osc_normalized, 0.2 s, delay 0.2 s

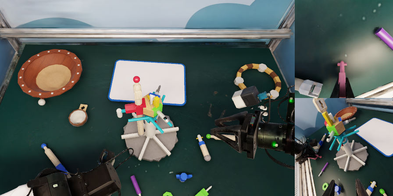R 234 -175 212, 38 82 -43, 79 -53 -30, 31. L 117 141 41, 25 -12 -96, -42 -91 0, 10. Camera 4 10 703, 54 -1 -84, -1 -100 1

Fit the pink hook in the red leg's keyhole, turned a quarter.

[0.000, 0.000, 0.000, 0.000, 0.000, 0.000, 0.34, 0.030, -0.035, 0.166, -0.109, 0.013, -0.176, 1.00]
